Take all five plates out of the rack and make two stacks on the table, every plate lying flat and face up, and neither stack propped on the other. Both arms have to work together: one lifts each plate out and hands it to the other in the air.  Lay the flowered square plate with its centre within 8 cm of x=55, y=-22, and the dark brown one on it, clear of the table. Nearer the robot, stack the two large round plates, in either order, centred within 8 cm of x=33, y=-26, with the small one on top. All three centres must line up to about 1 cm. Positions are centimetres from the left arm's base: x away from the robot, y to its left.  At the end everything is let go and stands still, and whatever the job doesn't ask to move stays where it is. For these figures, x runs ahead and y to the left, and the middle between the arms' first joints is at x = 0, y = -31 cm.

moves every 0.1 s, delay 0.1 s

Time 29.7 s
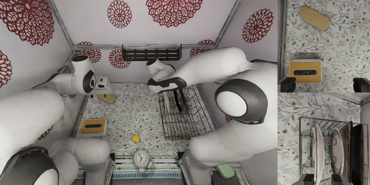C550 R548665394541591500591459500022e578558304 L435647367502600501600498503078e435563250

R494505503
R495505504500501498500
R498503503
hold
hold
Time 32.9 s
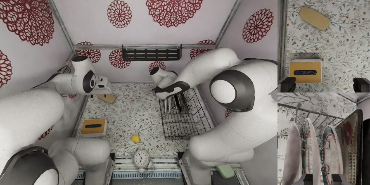C550 R561679395550587501586450501022e580560312 L435647367502600501600498503078e435563251

hold
R500501499499500500478 L505501502500500495500
R500501499499500500478 L509503503500500491500
R500489498500501500492 L515504506500501485500
R500477495 L518505508500501482500
R500465493 L520505509500500481500
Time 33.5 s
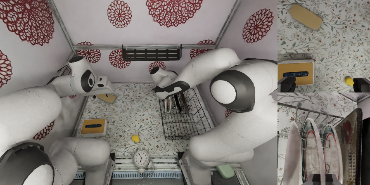C550 R561676395550587500587450500003e580559309 L441648369521598501598479502078e432562253

R499463492 L519505508500500482500
R499467492 L520505508501501481500
R499467493 L519504508501501481500
R498465493 L516504508500500484500
R497463492 L515503507500500486500
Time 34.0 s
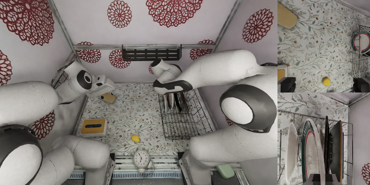C550 R561658391550587501587450501003e580557294 L450651372551586501586449502078e425560260

R498465492499500501497 L513503507501500487500
R499466492 L512503506501500488500
R499465492 L512503506500500488500
R498464492500500500497 L513503506500501488500
R498477495 L507502504500501492500
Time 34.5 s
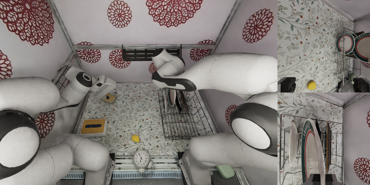C550 R559640387549587501587451501003e580556282 L457652374569572501572431502078e422559267

R499477495500500501497 L507502504500500492500
R499473494499500502497 L510501504501500489500
R497461492500500502497 L513504506501500487500
R498473494 L508503505500500493500
R492486497500500508497 L510501506500501490500
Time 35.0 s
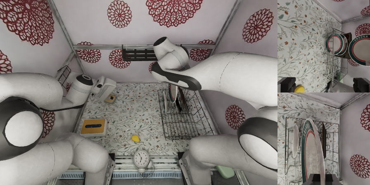C550 R558626383546589501589454501003e581557275 L462654376580560501560420501078e422558276

R485488499499500515497 L515501507500501484500
R481488500500500519497 L518506509500500481500
R481496499500500518497 L519507510500500482500
R482508501500500518497 L518503509501500481500
R483507503500500518497 L517504509501500481500
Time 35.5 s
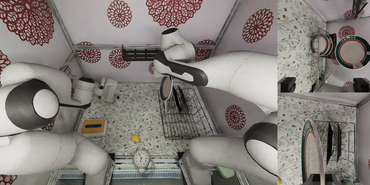C550 R549625384516599500599484501003e583557272 L471655379595532501532405501078e426557291

R481503502500500518497 L517505509501500482500
R481502501500500518497 L518504509501501482500
R481504501500500519497 L517505509500500482500
R483504501500500518497 L516505509500500483500
R489502501501500511497 L511503506501500489500
